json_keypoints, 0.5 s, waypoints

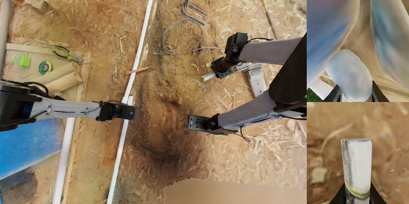R 312 -290 37, 7 -16 -99, -82 -57 3, 31. L -54 536 124, -50 -3 -87, 83 -31 -46, 43. Camera 49 7 649, 5 8 -100, 15 -99 -7
{"right": {"points": [303.4, -271.8, 155.5, 332.3, -276.0, 36.4, 290.7, -304.7, 38.1]}, "left": {"points": [5.7, 539.5, 227.9, -28.1, 525.9, 109.4, -80.1, 545.4, 138.6]}}

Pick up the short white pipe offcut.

{"right": {"points": [320.6, -249.6, 214.2, 348.8, -251.4, 97.2, 333.3, -263.8, 95.3]}, "left": {"points": [24.5, 538.2, 271.7, -24.6, 532.8, 161.9, -41.3, 539.1, 170.9]}}
